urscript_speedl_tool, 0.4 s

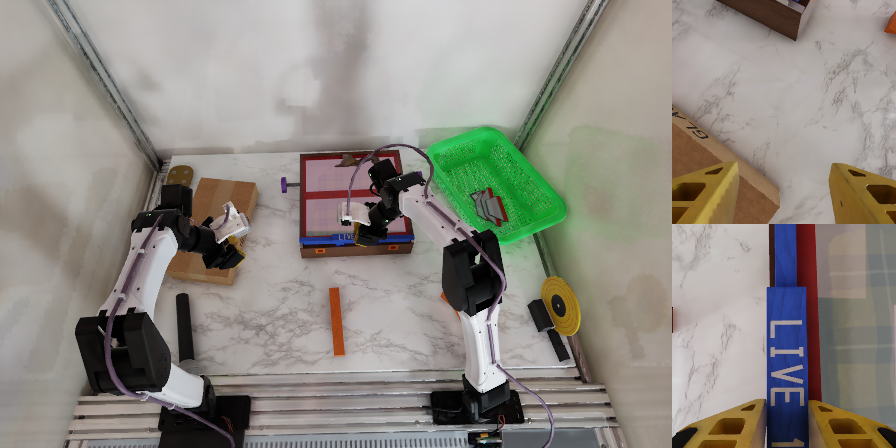R 46 889 510, -50 86 -3, -3 1 100, 19. L -245 816 436, 50 82 27, 49 -1 -87, 43. Camera 986, -1 85 52, 100 1 0

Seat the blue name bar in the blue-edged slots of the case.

speedl(in_tool([-0.002, -0.003, 0.003, 0.03, -0.01, -0.01]), a=5) # right
rq_move(236) # right
speedl(in_tool([0.000, 0.000, 0.000, 0.00, 0.00, 0.00]), a=5) # left
rq_move(139) # left
